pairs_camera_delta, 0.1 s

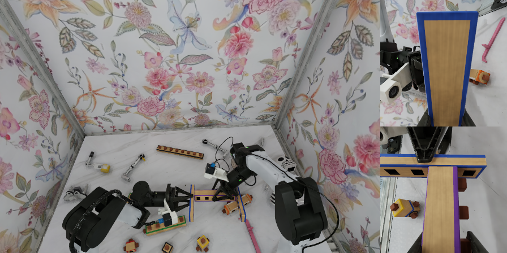R 95 267 777, -68 67 31, 4 -39 92, 43. L 0 279 758, 100 -1 -5, 3 92 38, 31. Camera 866, -2 -70 -72

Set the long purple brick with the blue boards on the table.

R: position x=+0 y=-19 z=-16 rotation rx=-2.5 ry=+5.4 rz=-1.3 grip=-43 | L: position x=+0 y=+1 z=+1 rotation rx=+0.0 ry=+0.0 rz=+0.0 grip=+15
